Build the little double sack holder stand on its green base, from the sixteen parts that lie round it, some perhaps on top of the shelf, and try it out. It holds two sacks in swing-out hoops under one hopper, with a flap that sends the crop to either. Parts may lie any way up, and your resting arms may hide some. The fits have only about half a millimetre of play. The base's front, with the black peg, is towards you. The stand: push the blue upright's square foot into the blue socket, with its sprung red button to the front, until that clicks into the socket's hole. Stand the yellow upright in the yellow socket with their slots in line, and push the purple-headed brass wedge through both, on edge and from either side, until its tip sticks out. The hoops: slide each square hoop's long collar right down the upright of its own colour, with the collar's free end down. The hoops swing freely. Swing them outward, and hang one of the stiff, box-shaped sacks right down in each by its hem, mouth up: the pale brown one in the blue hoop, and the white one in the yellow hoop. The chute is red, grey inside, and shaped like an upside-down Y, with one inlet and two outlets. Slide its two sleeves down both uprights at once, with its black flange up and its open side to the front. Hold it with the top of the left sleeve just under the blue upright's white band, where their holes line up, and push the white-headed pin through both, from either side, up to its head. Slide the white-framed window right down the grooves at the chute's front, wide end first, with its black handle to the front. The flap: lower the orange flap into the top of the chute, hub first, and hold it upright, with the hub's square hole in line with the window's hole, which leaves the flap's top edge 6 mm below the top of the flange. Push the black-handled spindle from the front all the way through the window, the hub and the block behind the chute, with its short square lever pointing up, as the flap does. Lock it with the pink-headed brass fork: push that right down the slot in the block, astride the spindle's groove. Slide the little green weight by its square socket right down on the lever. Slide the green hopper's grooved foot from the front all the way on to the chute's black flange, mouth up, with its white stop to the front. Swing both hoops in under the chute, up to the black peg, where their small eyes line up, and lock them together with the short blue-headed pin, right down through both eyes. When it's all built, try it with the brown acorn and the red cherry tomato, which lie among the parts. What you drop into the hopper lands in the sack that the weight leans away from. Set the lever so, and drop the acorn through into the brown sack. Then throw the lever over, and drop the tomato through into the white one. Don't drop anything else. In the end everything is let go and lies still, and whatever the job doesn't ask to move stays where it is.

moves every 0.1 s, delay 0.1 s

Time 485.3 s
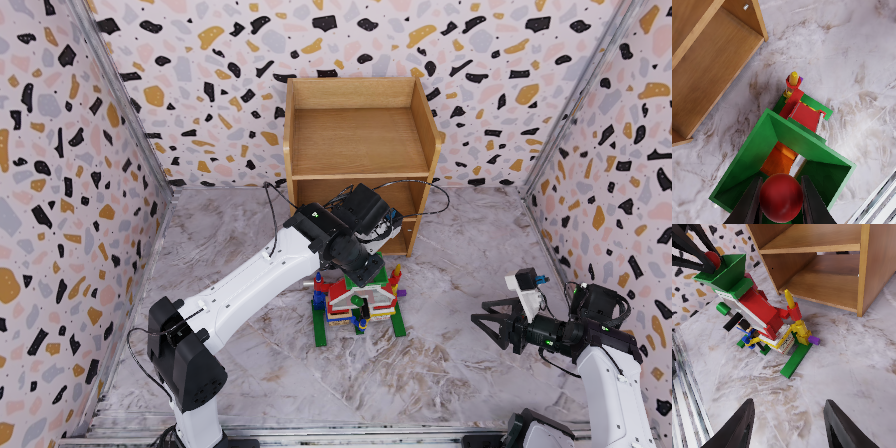C551 R573678337426540553566535566049 L518667356533588535566505425026

L502501501
hold
hold
L499502500
L499502500
L499502500
L499502500
L499502500
L499502500
hold
hold
L499502499
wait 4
L500500500500500501516
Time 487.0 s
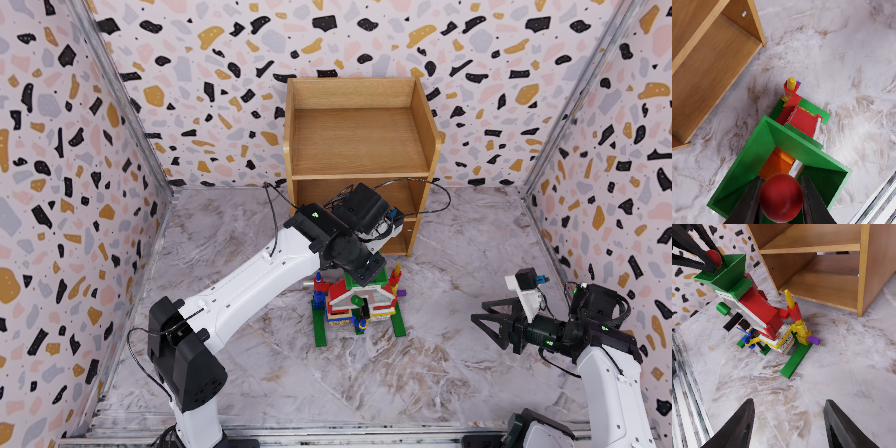C551 R573678337426540553566535566049 L519666356535587535566504425025

L500500500500500501516
L500500500500500500511
L500498500
L500497500
L500497500
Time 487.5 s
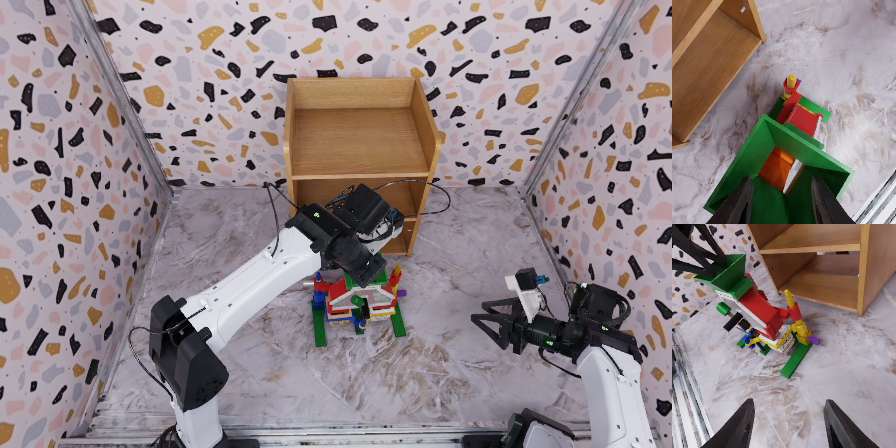C551 R573678337426540553566535566049 L519667356534588534565504425041

L496497501499499502500
L491497502497498505500
L488488499497499503500
L485480497497501501500
L476477497496501493500
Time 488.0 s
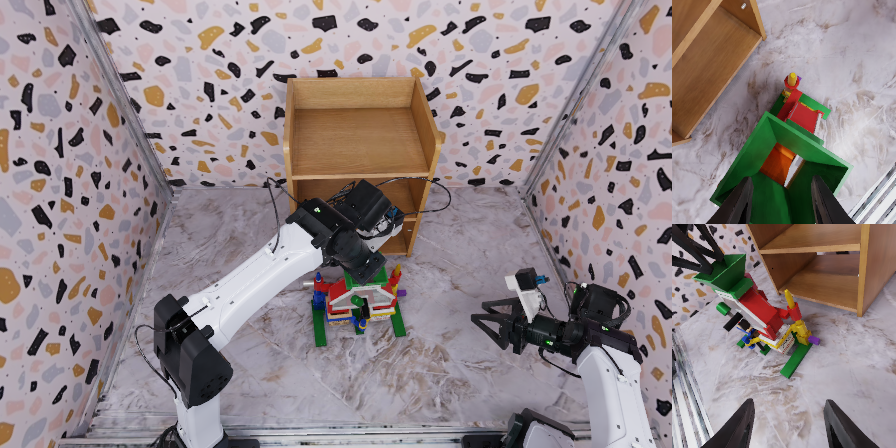C551 R573678337426540553566535566049 L518666356532589532566504425041

L471473499495501487500
L456476492493499480510
L446476483492499476510
L441481470492498470505
L444480465494497465500
